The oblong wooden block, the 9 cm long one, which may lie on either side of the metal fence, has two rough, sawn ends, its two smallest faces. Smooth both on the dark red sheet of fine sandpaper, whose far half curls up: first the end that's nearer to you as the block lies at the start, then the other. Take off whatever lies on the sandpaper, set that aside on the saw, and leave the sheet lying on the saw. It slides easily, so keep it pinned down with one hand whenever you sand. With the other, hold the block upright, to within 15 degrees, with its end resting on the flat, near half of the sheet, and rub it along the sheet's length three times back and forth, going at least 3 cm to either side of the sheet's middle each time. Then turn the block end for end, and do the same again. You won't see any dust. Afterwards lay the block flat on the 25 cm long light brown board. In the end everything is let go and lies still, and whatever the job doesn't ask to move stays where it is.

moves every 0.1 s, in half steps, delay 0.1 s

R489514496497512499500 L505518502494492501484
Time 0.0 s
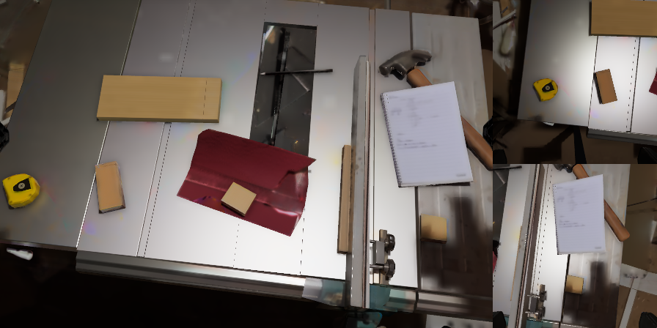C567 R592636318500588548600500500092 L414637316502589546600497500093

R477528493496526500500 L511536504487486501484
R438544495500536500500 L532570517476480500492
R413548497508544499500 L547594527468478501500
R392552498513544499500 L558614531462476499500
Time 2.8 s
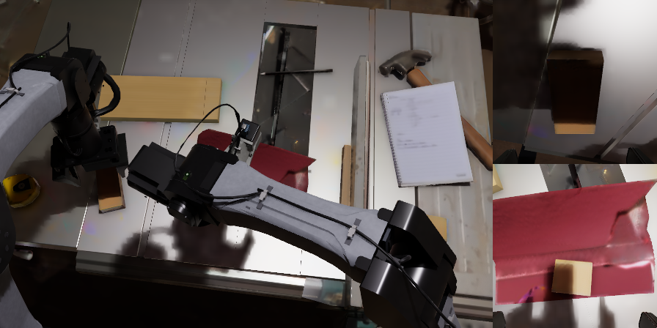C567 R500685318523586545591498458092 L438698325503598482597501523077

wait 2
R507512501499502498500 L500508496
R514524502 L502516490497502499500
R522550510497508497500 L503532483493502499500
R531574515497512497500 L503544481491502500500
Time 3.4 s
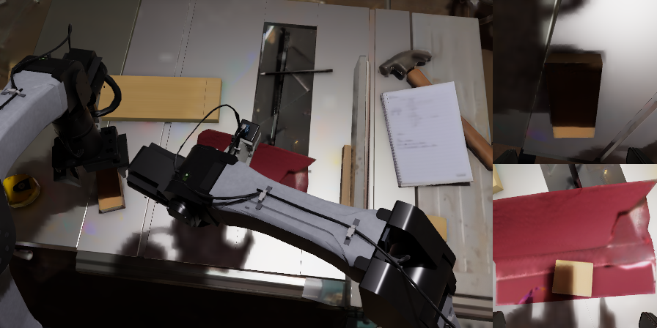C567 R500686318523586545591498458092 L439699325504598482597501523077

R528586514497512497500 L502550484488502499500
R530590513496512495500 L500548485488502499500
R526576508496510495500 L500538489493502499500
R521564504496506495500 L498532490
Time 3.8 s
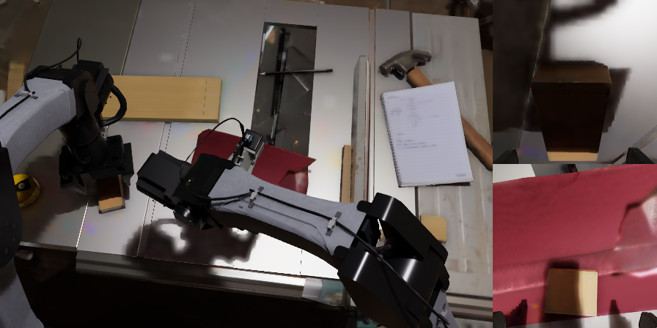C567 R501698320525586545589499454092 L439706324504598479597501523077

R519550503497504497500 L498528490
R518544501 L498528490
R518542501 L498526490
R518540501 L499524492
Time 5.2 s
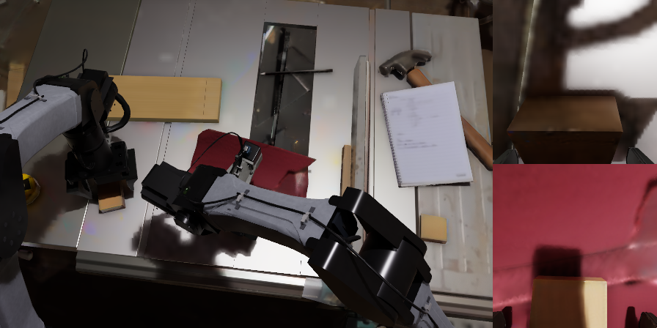C567 R501709320527586543588496453092 L440712324504598478597501523077

L498508501
L498508501
L498508501
L496508502
R496508500 L498504501
R494516501 L496498502
R495516502501500502495 L496498502500502500495
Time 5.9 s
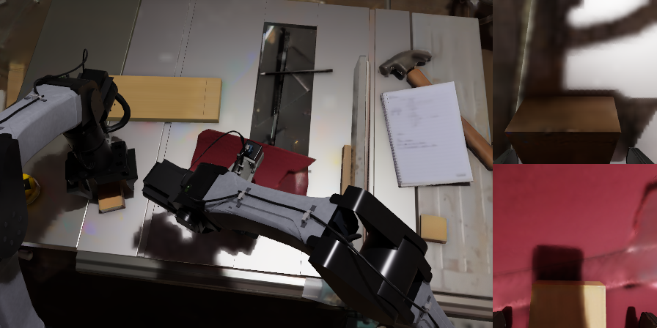C567 R502709321527586543588497452092 L440712325505597478597500523077

R498514501500500500495 L497498503500502500495
R501510497499500498494 L496498502501502502494
R503510497499500498494 L496498502501502502494
R503510497499500498494 L495498502501502502494
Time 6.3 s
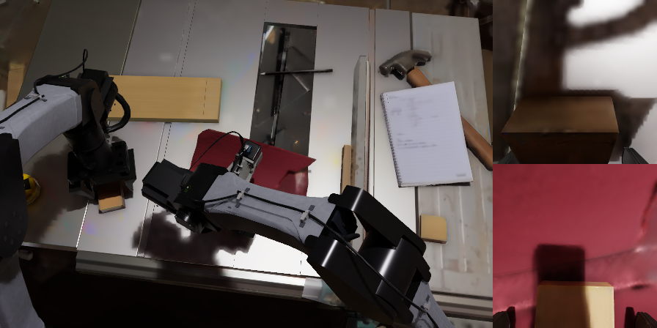C567 R501709321526586544588498452085 L440712325505597478597500523069

R503510497499500498494 L496498502501502502494
R503510497499500498494 L496498502501502502494
R503510497499500498494 L496498502500502500494
R503508497499500498494 L496498502500500500494
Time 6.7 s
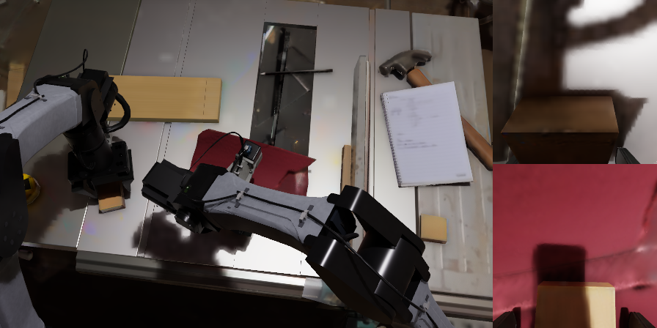C567 R501710321526586544588498452077 L440712324505597478597500523060

R503504497499500498494 L497498503500500500494
R503504497499500498494 L497498503500500500494
R504502498499500498494 L499498503500500500494
R504502498499500498494 L499498503501500502494
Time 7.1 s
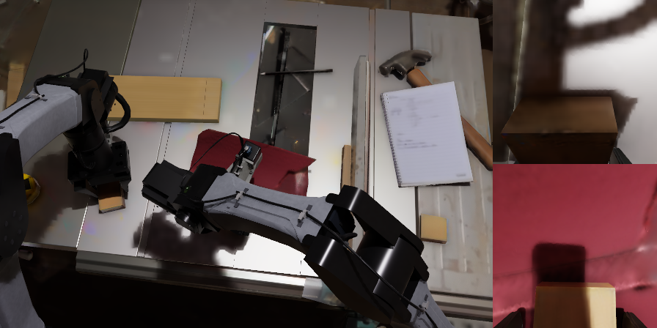C567 R501710321526586544587498451068 L440712325505597478598500522052

R502502499499500498494 L499498503501500502494
R502500499499500498494 L498498501500500500494
R502500499500500500494 L498498501500500500494
R500498500500500500494 L500500500500500500494
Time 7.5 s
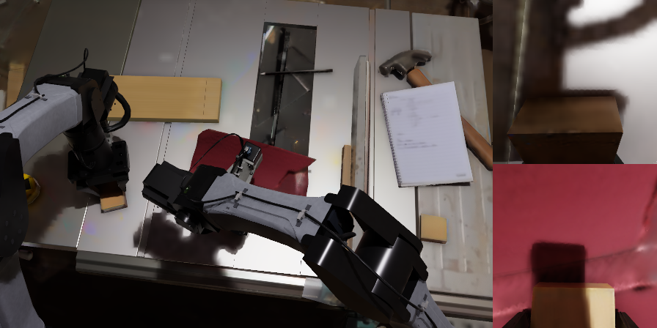C567 R501711321527586543587497451059 L440712325505597478598500522044

R500496500500500500494 L500500500500500500494
R500496500500500500494 L500500500500500500495
R498496501501500502494 L500500500500500500507
R498496501501500502494
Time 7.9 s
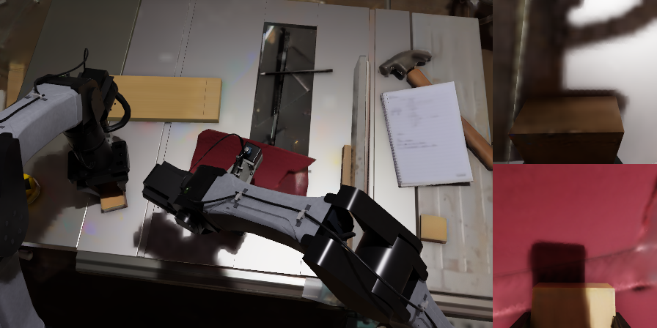C567 R501711321527586543587497451052 L440712325505597478598500522043

R498496501500500500495
R500496500500500500495
R493472503502498504507 L498484501
R488450508502498505500 L497468503501500502500
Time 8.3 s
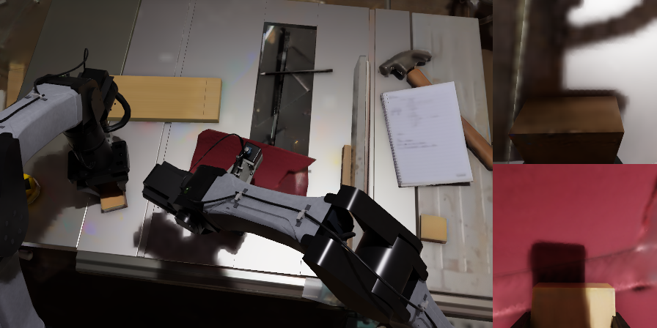C567 R501711321527586543587497451051 L440712325505597477598500522043

R488398508502492504500 L495440504513508505500
R481346511502486505500 L493418503526516508500
R495326533501472508500 L496402502544524511500
R512324556501462508500 L505398498555530510500
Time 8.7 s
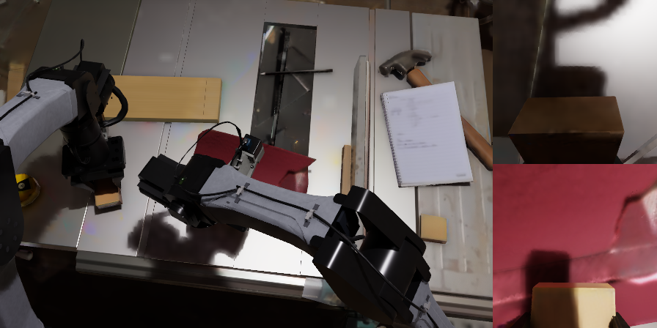C567 R503700320530586541588491454051 L439704325502598482598502518043

R547380591497458503500 L526422489557532510500
R569436614494456501500 L538444487556532508500
R574474627494456501500 L552470483553532505500
R577492623493452499500 L558486483553530505500
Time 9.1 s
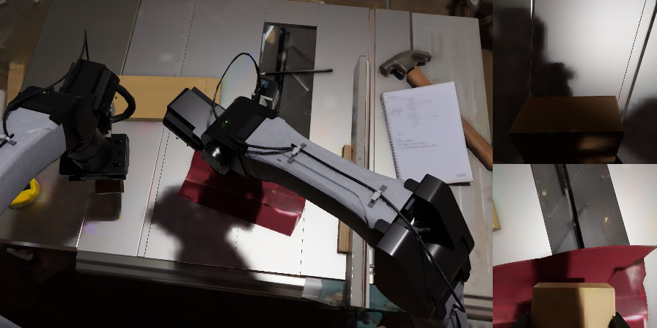C567 R511684337521587545594495466051 L445691326499599517600501501043

R573492619496452500500 L561496484554530502500
R569490620498452501500 L563500483553530500500
R569512614496454500500 L561502486551530497500
R563536612496456500500 L561504486550532495500
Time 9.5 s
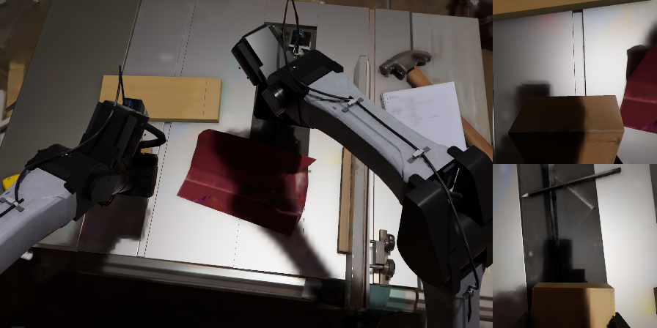C567 R526685359513588546598496481051 L458690327508588548599500483043

R539588581496458500500 L563506485550532493500
R518626549496462502500 L564508482549532491500
R502626514496470500500 L566514481548534490500
R491618495493478499500 L565522480545534489500
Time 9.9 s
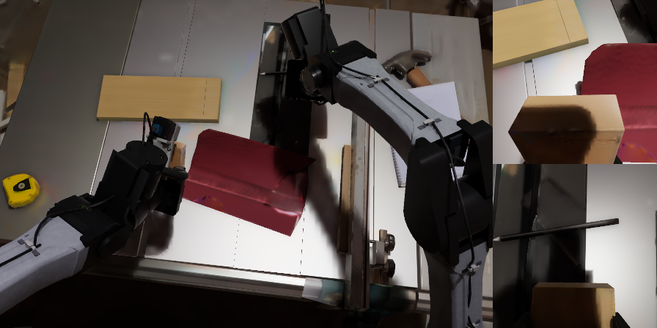C567 R535698375505586550600498493051 L473689328526566570594500465043

R489580496496486500500 L561540479542534486500
R490548502501490502500 L556562479539534485500
R492524501501492502500 L532570479528526490500
R493516499498494501500 L517572475517520494500
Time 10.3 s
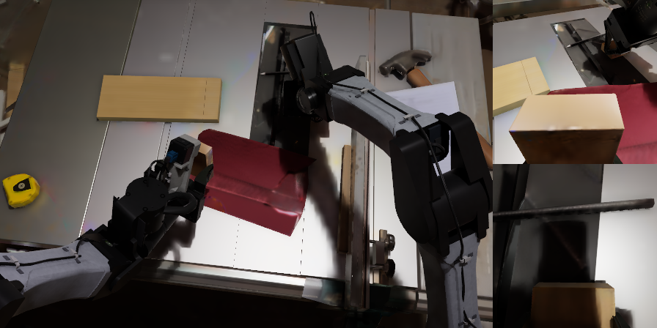C567 R534710375503587550600498498051 L484690331545535582588499452043

R493514499498494501525 L505550478509514496500
R493512499498494501525 L503534481504510498500
R492488501498492501513 L501518482502508499500
R488464503499488503500 L499508483499506498500
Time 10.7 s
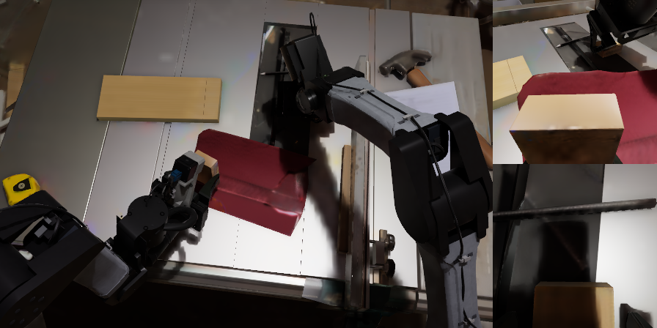C567 R534710375503587550600498498075 L486697330550527582586500448043

R486416502503476501495 L497506484498506501500
R480364509509462505495 L499504483499506498500
R475334489517450508494 L499502483499506498500
R474318470523442512494 L499504483498506501500
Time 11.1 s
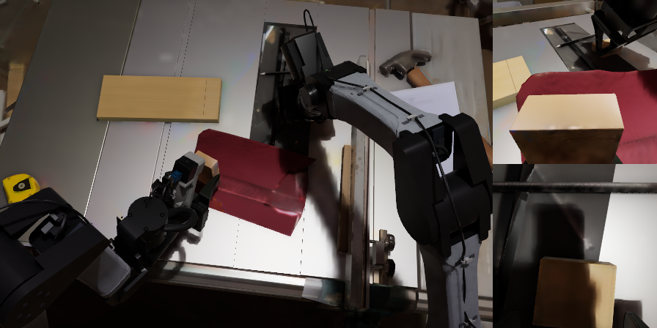C567 R534707371500590544599495510071 L486698330550526582585500448043

R473364420523438512494 L498502486
R474434374517438510494 L500498491
R471482351513436510494 L500494496
R463490348513434510494 L502490499
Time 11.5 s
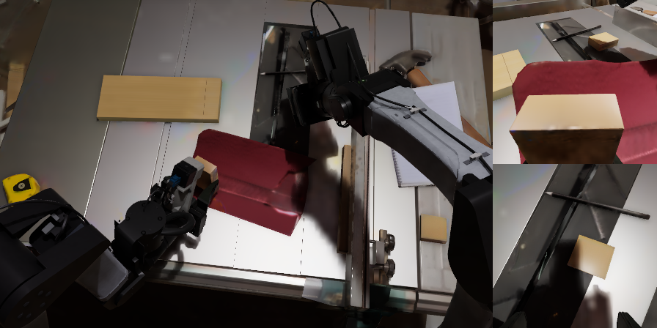C567 R532689359483584552594498535062 L486699328552528581584500446043

R453478350516432512494 L500490500
R452466353521434517494 L501492502
R455470351519434518494 L500496500
R457478346514434518494
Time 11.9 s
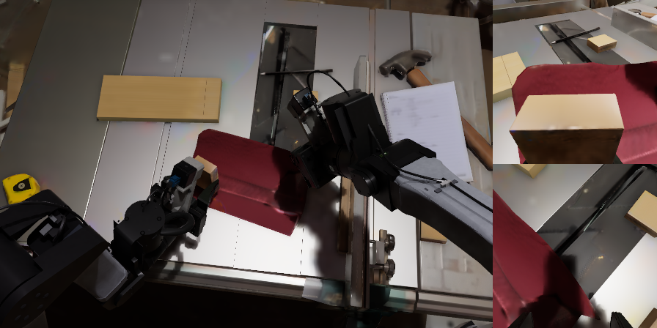C567 R528689334463579548579499561053 L486699328552528581584500446043

R459504354513432518494
R460526362511430519494
R472566407507438516494
R480592450507448515494
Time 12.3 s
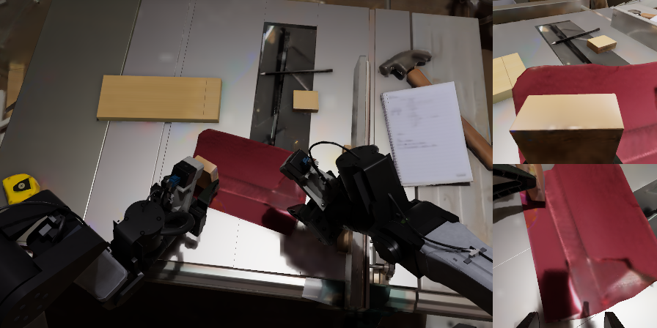C567 R524693313444573539557500582044 L486698328552527581584500446043

R488584479505466511494
R499572487500484504494
R495538494502490504494
R494524496502494504494
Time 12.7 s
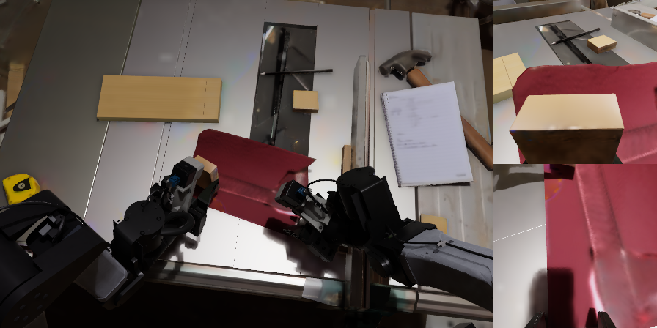C567 R522707310436570533545500589036 L486698328552527581584500446043

R496520495500494504494
R498520495500494504494
R504520489498496501494
R512522484497498497494
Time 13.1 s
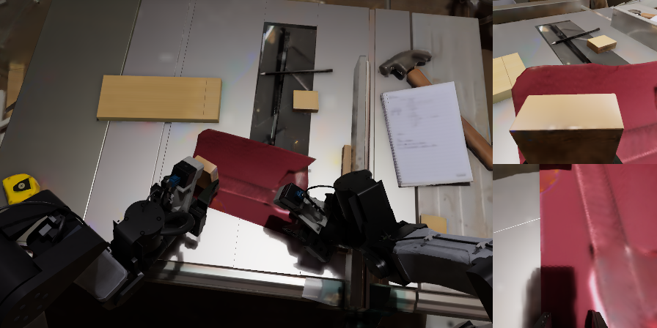C567 R521711310435569533544499590027 L486698328552527581584500446043

R522530477492500493494
R531542471488502488494
R538554463484504483494
R545566454480504480494
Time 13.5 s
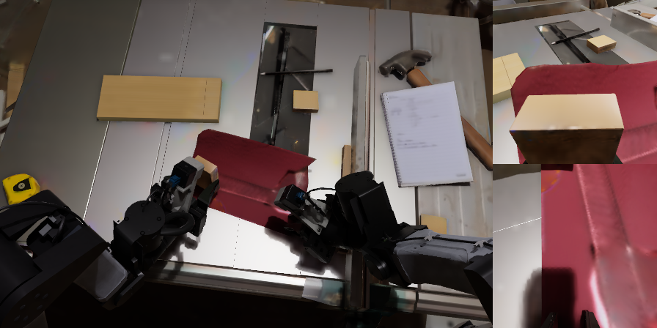C567 R522711310434568533544499590019 L486698328552527581584500446043

R542562457480504480495
R541560460480504480500
R541560460480504480500
R542560462480504480500
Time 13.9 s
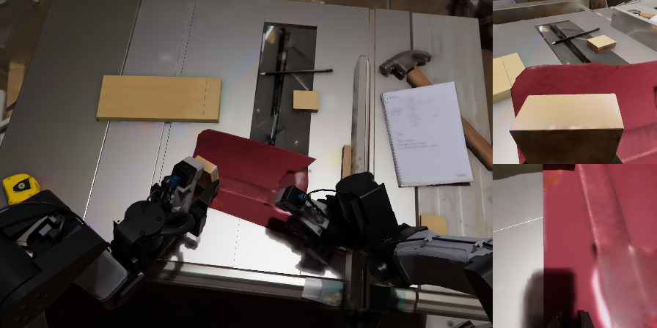C567 R522711310434568533544499590014 L486698328552527581584500446043

R542560462480504480500
R542560462482504480500
R542560462482506480500
R542560462482506480500
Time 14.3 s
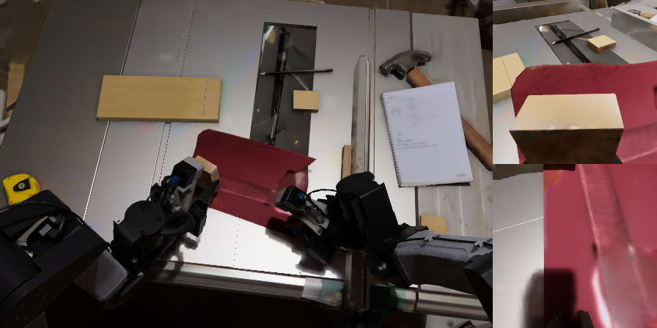C567 R522711310434567533543499590014 L486698328552527581584500446043

R541560460482506480500 L503522503498506501490
R542560462482506480500 L507546506495512502490
R542560462482504480500 L508560499489514505490
R542558462482504480500 L507556492487514506490
R542560462482506480500 L537532485492512501490
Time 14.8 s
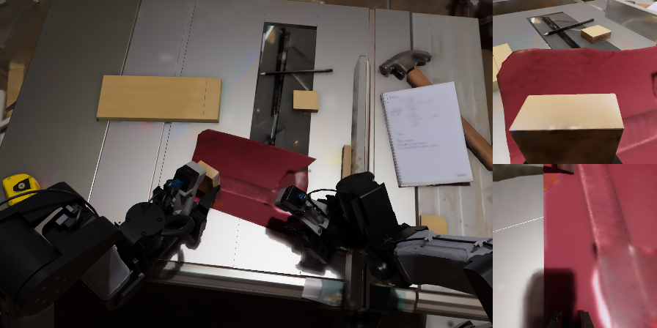C567 R522711310434567533543499590014 L486702327555529578582500442042

R542560462482506480500 L565534473491510500490
R542560462482506480500 L570534471490508498490
R542560462482504480500 L569534467489502500490
R542560462482506480500 L565538469487496501490
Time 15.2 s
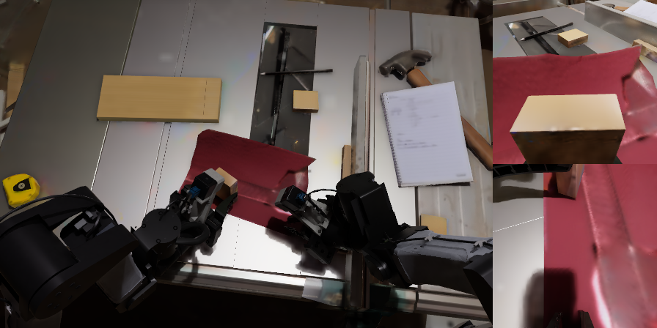C567 R522711310434567533543499590014 L496702324560527575578500437042

R542560462482506480500 L547542477488494503490
R542560462482506480500 L547540477490494502490
R542560462482504480500 L552540474490494502490
R542560462482504480500 L544538476490496502490
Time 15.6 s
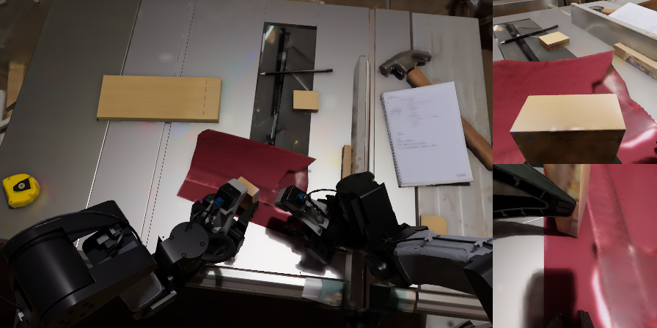C567 R522711310434567533543499590014 L504702320560527575578500437042

R542560462482506480500 L548534474490496502490
R542560462482506480500 L551538473489496505490
R541560460482506480500 L517536490492494506490
R542560462482506480500 L466538513493488510490
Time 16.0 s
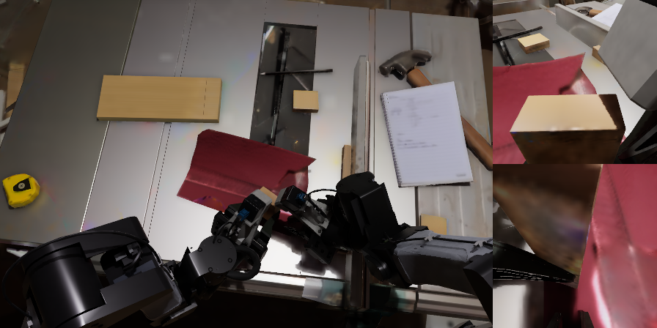C567 R522711310434567533543499590014 L514702315561527575578500437042

R542558462482506480500 L427544533493482514490
R542558462482504480500 L424546532494484516490
R542560462482504480500 L408546539493484518490
R542560462482506480500 L395548545494486520490
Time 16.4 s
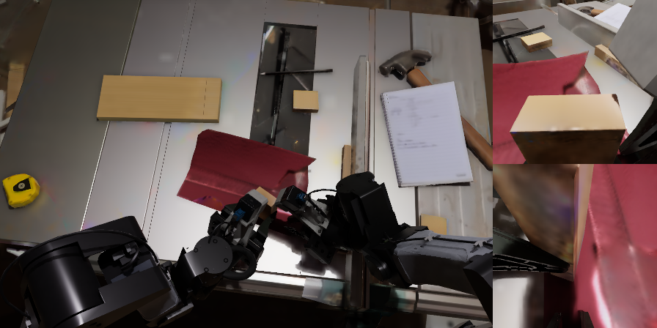C567 R522711310434567533543499590014 L512702315560527575578499438042

R542560462482506480500 L381548551494484520490
R542560462482506480500 L403548537494488520490
R542560462482506480500 L415548525490496517490
R542560462482506480500 L412546524489498516490
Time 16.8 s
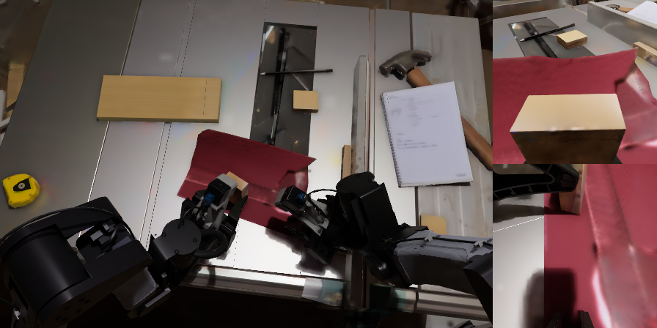C567 R522711310434567533543499590014 L498703323555527579582502442042

R542560462482506480500 L404546530489498514490
R542560462482506480500 L407544526488498512490
R542558462482506480500 L412544524489500509490
R542558462482504480500 L414542523489500509490
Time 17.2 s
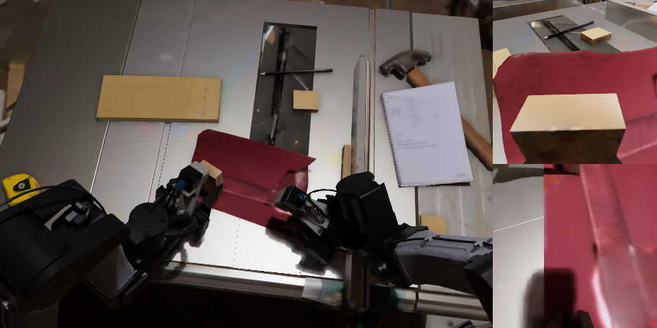C567 R522711310434567533543499590014 L486703329554527579582503443042

R542558462482504480500 L468538501487506506490
R542560462482506480500 L522534477486512502490
R542560462482506480500 L558530463486516498490
R542560462480506480500 L560526467487514495490
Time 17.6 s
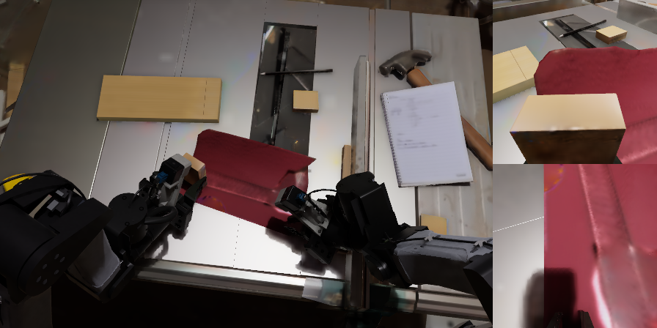C567 R522711310434567533543499590014 L481703331555527579581503442042

R542560462482506480500 L566530466485508496490
R542560462482506480500 L569536467484500498490
R542560462482506480500 L574542465484498498490
R542560462482506480500 L569542467487494499490
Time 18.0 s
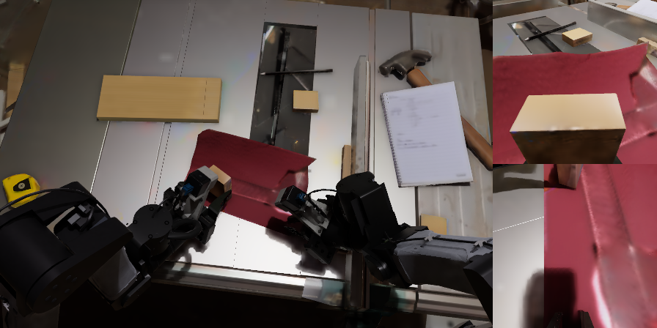C567 R522711310434567533543499590014 L492703325561527574577501436042

R542560462482506480500 L563542470487492501490
R542560462482506480500 L563540465488492503490
R542560462482506480500 L566536466488494503490
R542558462482504480500 L566536466488494503490
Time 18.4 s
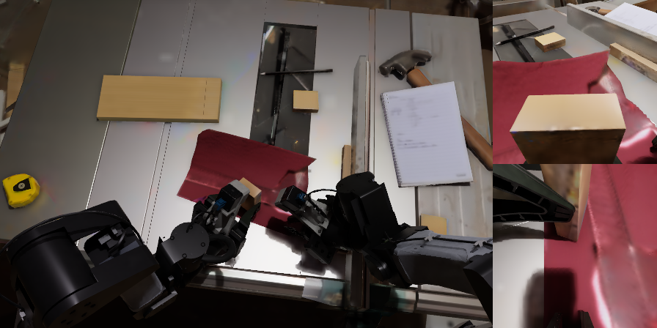C567 R522711310434567533543499590014 L506702319562526574577500436042

R542560462482506480500 L566538466490494502490
R542560462482506480500 L514540492492490506490
R542560462480506480500 L460544518493484510490
R542560462482506480500 L422548535494480516490
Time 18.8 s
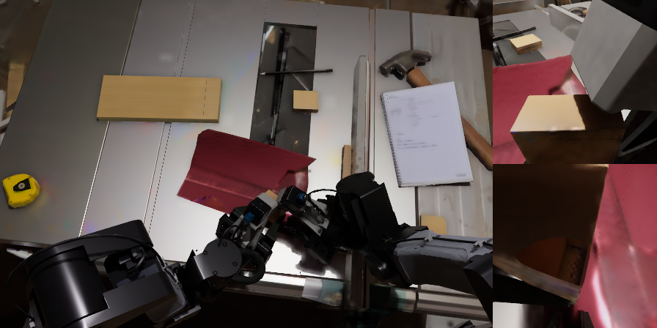C567 R522711310434567533543499590014 L516703314562526574577500436042

R542560462482504480500 L421548533494482516490
R542560462482506480500 L406550540493482518490
R541560460482506480500 L391552546494484520490
R542560462482506480500 L377554553493484523490
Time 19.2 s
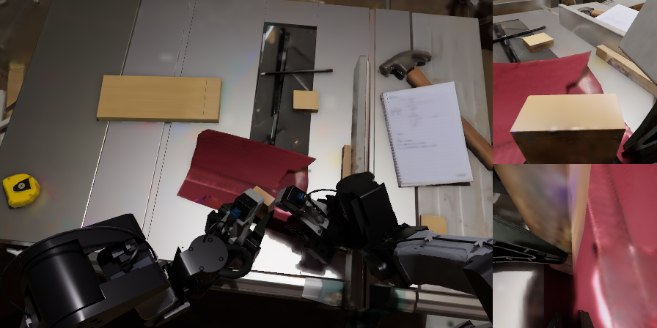C567 R522711310434567533543499590014 L509702317560526576579499438042

R542558462482506480500 L401554538493488523490
R542558462482506480500 L413550526491494519490
R542558462482506480500 L412550524489498516490
R542560462482506480500 L399548530489496514490
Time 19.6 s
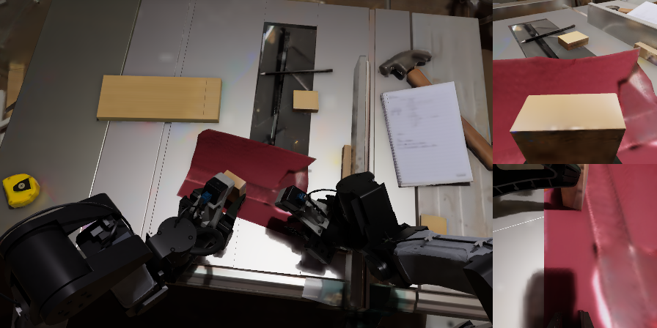C567 R522711310434567533543499590014 L498703323556526579581502441042

R542560462482506480500 L403546528486498513490
R542560462482506480500 L409546523485498511490
R542560462482506480500 L413542521487500510490
R542560462482504480500 L467538499487506506490
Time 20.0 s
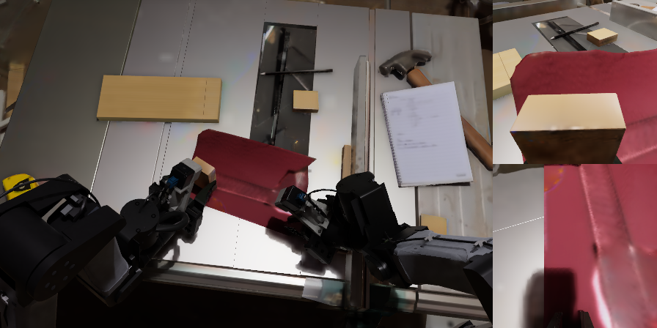C567 R522711310434567533543499590014 L483703330555527579582502443042

R542558462482506480500 L517536479486510502490
R542560462482506480500 L554532465484514498490
R542560462482506480500 L555530467486512498490
R542560462482506480500 L564532462485508496490
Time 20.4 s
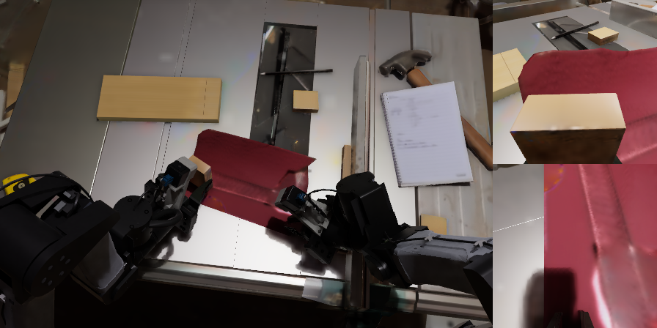C567 R522711310434567533543499590014 L483703330556527578581503441042

R542560462482506480500 L569538463484502498490
R542560462482506480500 L575542462482498499490
R542560462482506480500 L569540467485494500490
R542558462482506480500 L565536469487492501490
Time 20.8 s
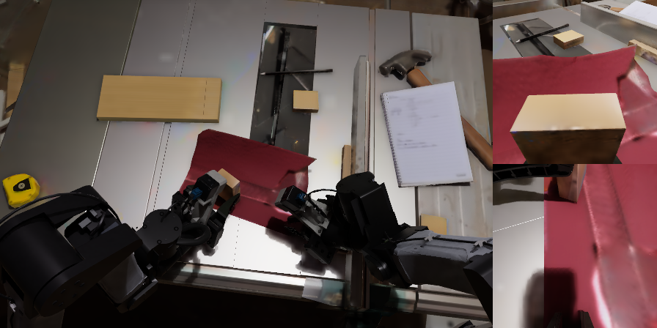C567 R522711310434567533543499590014 L497703323562526574577500436042

R542558462482504480500 L562536468488492503490
R542558462482506480500 L564536467490494502490
R542560462482506480500 L564534467490494502490
R542560462482506480500 L566536466490494502490
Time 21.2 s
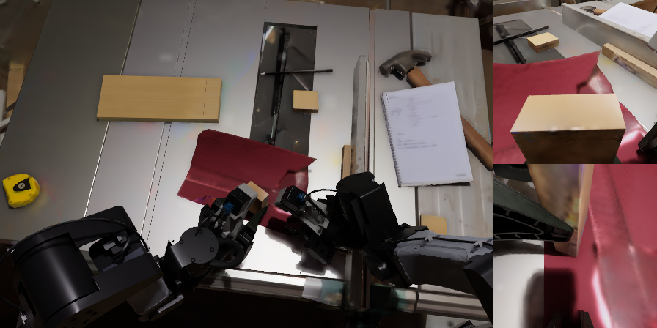C567 R522711310434567533543499590014 L509702317562527574577500436042

R542560462482506480500 L514534492492490506490
R542560462482506480500 L462540517493484510490
R542560462482506480500 L424542536493482514490
R542560462482506480500 L420544536494482516490
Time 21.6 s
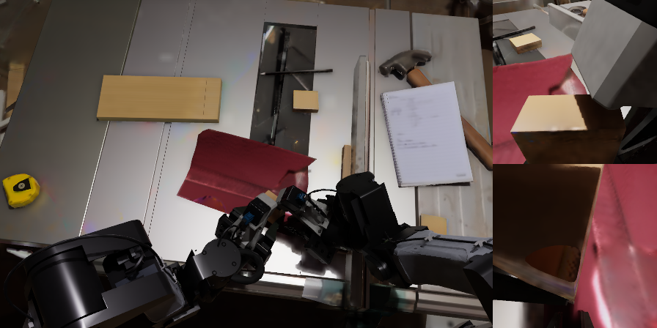C567 R522711310434567533543499590014 L515703314562527574577499436042

R542558462482506480500 L408544539495482518490
R542560462482506480500 L397546544495484518490
R542558462482506480500 L382546550494484520490
R542560462482506480500 L403546539493488518490
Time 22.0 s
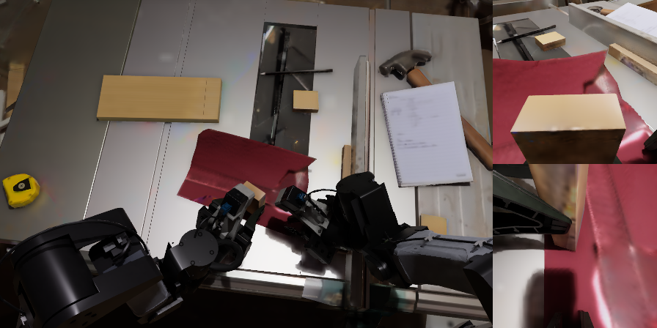C567 R522711310434567533543499590014 L504702319558527577580500440042

R542560462482506480500 L417544526492492517490
R542560462482506480500 L427544522491496515490
R542558462482506480500 L425542523490494513490
R542558462482506480500 L434542519490494513490
